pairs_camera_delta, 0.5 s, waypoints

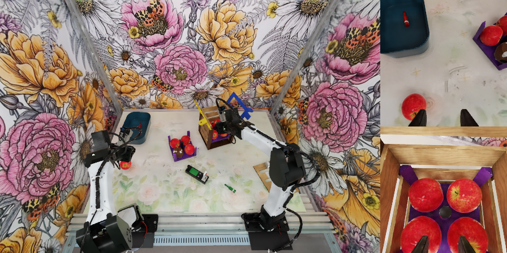R 176 -4 960, -24 -6 97, 95 -24 22, 32. L -291 113 783, 17 -1 99, 97 20 -16, 36. Camera 879, 1 -64 -77

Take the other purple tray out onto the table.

R: position x=-11 y=-1 z=+55 rotation rx=-1.0 ry=+0.0 rz=-0.1 grip=+1 | L: rotation rx=+0.0 ry=+0.1 rz=+0.0 grip=+1
